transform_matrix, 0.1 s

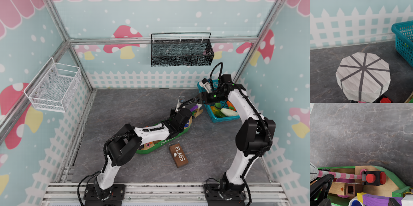R 438 -195 215, 30 70 -65, 41 -71 -57, 57. L 417 -102 189, 94 -19 -28, -20 -98 0, 9. Camera -118 47 886, 63 0 -78, 0 -100 0
right matrix: 0.861 0.412 0.297 0.438 0.097 -0.708 0.700 -0.195 0.499 -0.574 -0.650 0.215; gripper: 0.057
left matrix: 0.273 -0.197 0.941 0.417 -0.052 -0.980 -0.190 -0.102 0.960 0.003 -0.278 0.189; gripper: 0.009

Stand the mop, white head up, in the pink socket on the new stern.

right matrix: 0.861 0.412 0.297 0.438 0.097 -0.708 0.700 -0.195 0.499 -0.573 -0.650 0.215
left matrix: 0.273 -0.197 0.942 0.416 -0.053 -0.980 -0.190 -0.100 0.961 0.002 -0.278 0.192; gripper: 0.000
